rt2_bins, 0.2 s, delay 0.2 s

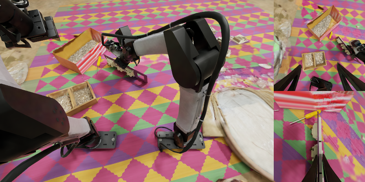R 403 94 88, 48 40 -78, 81 -53 23, 11. L 252 309 324, 51 16 -85, 35 -94 4, 87. Camera -89 3 560, 53 -1 -85, 0 -100 1

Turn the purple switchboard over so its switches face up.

0 129 130 130 133 129 127 255 127 130 133 131 125 128 11
